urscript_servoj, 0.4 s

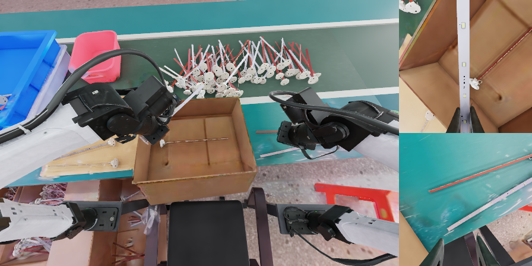R joints 30 86 66 -62 17 46, 274 -297 138, 27 -17 -95, -31 -95 8, 35. L joints -47 103 92 -66 -14 -1, 293 147 173, 34 0 -94, -65 -72 -23, 10. Camera 96 1 613, 37 1 -93, 1 -100 -1
servoj([0.5210, 1.5048, 1.1560, -1.0757, 0.2979, 0.8094]) # right
rq_move(157) # right
servoj([-0.8234, 1.7908, 1.5986, -1.1458, -0.2397, -0.0237]) # left
rq_move(228) # left

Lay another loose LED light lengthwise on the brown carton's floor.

servoj([0.3746, 1.4448, 1.0591, -1.0182, 0.3338, 0.9235]) # right
rq_move(154) # right
servoj([-0.8084, 1.7931, 1.5121, -1.0136, -0.1680, 0.2703]) # left
rq_move(255) # left
